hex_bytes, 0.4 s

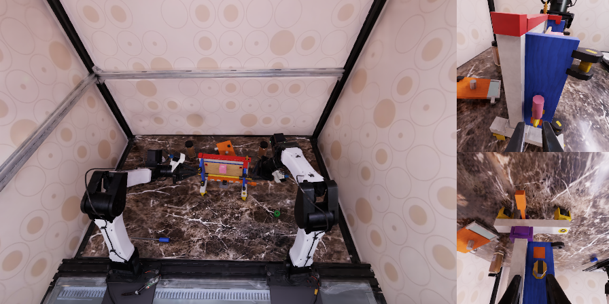R 111 747 486, -53 84 11, -14 4 -99, 25. L -173 751 512, 98 18 9, 10 -6 -99, 20. Camera 885, -1 77 64, 100 1 0

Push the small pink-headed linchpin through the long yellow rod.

8F27D38288AF7F65B6C076296F17CA73F6FB87ACC7
